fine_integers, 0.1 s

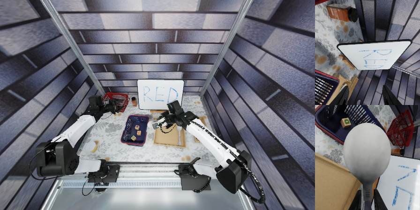R 273 -70 231, 31 62 -72, 72 34 61, 20. L 421 216 241, 68 -62 -40, 44 -10 89, 52. Camera -50 -58 799, 63 0 -77, -1 -100 0
27263,-6957,23134,-13585,-25568,-11725,2034,42057,21585,24094,17338,10070,3961,5221

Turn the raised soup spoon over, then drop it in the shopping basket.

27656,-5647,24513,-11307,-25598,-14255,0,39540,18159,26047,16886,7955,3695,5266
